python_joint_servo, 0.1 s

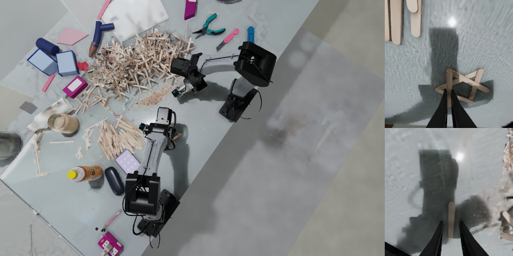R joints 17 83 38 -45 0 -51, 195 -249 13, 0 0 -100, 93 -37 0, 31. L joints -61 108 67 -50 1 -71, 154 30 22, -2 1 -100, 17 -99 -2, 9. Camera 4 45 1093, 8 -12 -99, -81 -58 0
right.servo_j([0.303, 1.451, 0.661, -0.783, 0.006, -0.892])
right.gripper.move(0.031)
left.servo_j([-1.066, 1.881, 1.163, -0.876, 0.011, -1.238])
left.gripper.move(0.009)

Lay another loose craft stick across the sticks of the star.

right.servo_j([0.304, 1.453, 0.663, -0.786, 0.005, -0.885])
right.gripper.move(0.015)
left.gripper.move(0.026)
